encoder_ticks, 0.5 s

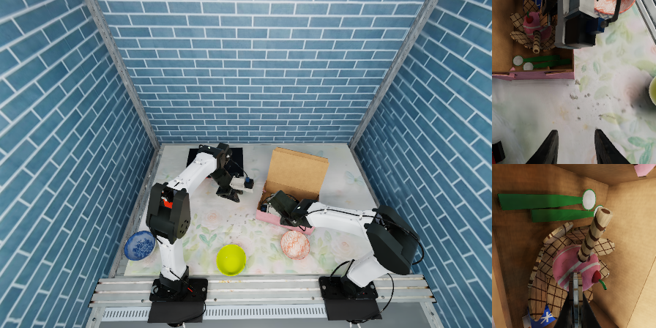R joints 48 91 51 -28 30 -38, 286 -117 77, 58 -10 -81, 80 -14 59, 9. L joints -20 109 94 -74 32 88, 306 93 156, -18 -50 -85, -95 32 1, 37. Camera -135 77 889, 64 -2 -77, -1 -100 1
2591,3079,2628,1726,2390,1614,9,1818,3289,3112,1211,2412,3047,37

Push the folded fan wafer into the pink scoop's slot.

2598,3081,2631,1715,2390,1616,24,1819,3281,3107,1217,2415,3047,37
